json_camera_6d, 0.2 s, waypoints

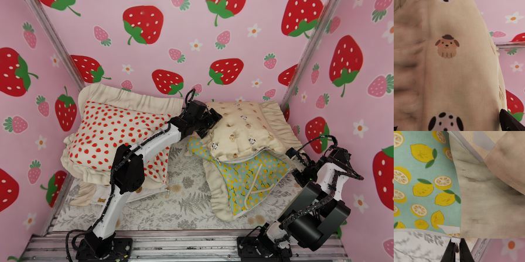R 418 180 825, -12 17 98, 82 -54 20, 7. L 82 -36 923, 62 -6 78, 56 -66 -50, 93. Camera 876, 0 -63 -78
{"right": {"position": [0.418, 0.180, 0.825], "rotation": [-0.566, -0.821, 0.075, 0.815, -0.544, 0.199], "gripper": 0.007}, "left": {"position": [0.082, -0.036, 0.923], "rotation": [-0.544, -0.751, 0.375, 0.562, -0.658, -0.501], "gripper": 0.093}}

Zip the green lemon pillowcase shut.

{"right": {"position": [0.417, 0.180, 0.826], "rotation": [-0.561, -0.824, 0.071, 0.817, -0.539, 0.203], "gripper": 0.020}, "left": {"position": [0.089, -0.036, 0.932], "rotation": [-0.536, -0.755, 0.378, 0.553, -0.652, -0.518], "gripper": 0.094}}
